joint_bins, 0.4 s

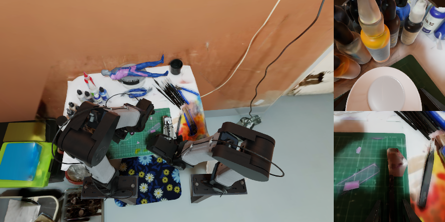R joints 65 87 21 6 40 47, 208 -17 19, 74 8 -67, 12 -99 2, 29. L joints -27 95 39 -36 -46 -93, 250 217 32, 30 66 -69, 90 -43 -2, 92. Camera -118 14 847, 47 -3 -88, -3 -100 2

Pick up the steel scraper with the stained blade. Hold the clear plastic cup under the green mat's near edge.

127 127 126 131 127 125 6 128 128 128 128 128 128 182
